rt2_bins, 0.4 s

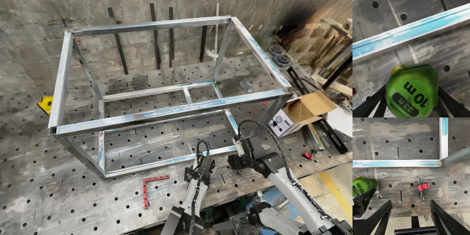R 252 -206 146, 40 -4 -91, -9 -100 0, 73. L 273 -21 35, 38 -18 -91, -41 -91 1, 78. Camera 58 188 954, 52 -20 -83, -31 -95 3

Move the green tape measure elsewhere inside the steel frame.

0 128 128 128 128 128 128 53 128 128 127 128 129 128 62
